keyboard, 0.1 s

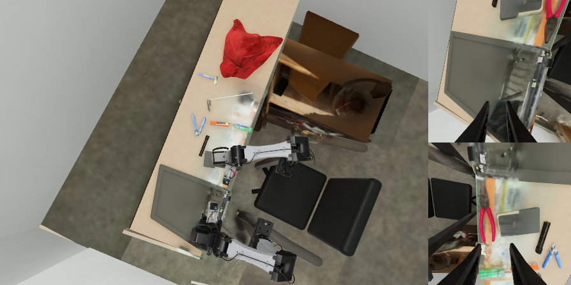R 75 1351 70, -7 99 -14, -95 -3 30, 46. L -39 1329 -174, -24 87 44, 95 30 -7, 29. Camera 1463, 0 99 13, 100 0 0

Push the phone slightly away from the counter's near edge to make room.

R> x1
